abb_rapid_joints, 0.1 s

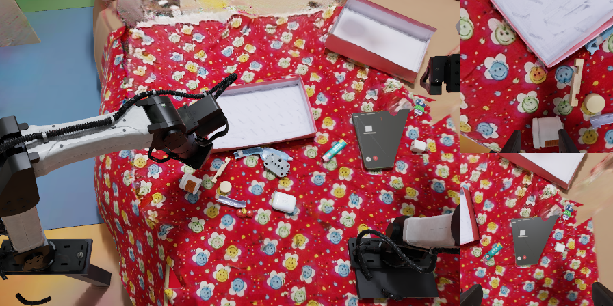R joints -13 78 101 -86 -5 -11, 276 -455 309, 46 -1 -89, 0 -100 1, 94. L joints -62 110 90 -58 -9 -31, 215 58 110, 23 -11 -97, -50 -87 -2, 34. Camera -152 -13 894, 43 -2 -90, -1 -100 1
T_ROB_R: MoveAbsJ [-12.7,78.4,101.4,-86.0,-5.5,-11.3], vmax, fine, tool0;
T_ROB_R: g_MoveTo 94.0;
T_ROB_L: MoveAbsJ [-61.9,110.1,90.2,-58.1,-8.8,-31.2], vmax, fine, tool0;
T_ROB_L: g_MoveTo 33.9;

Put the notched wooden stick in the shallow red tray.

T_ROB_L: MoveAbsJ [-65.2,120.9,101.5,-58.0,-8.4,-32.4], vmax, fine, tool0;
T_ROB_L: g_MoveTo 34.1;
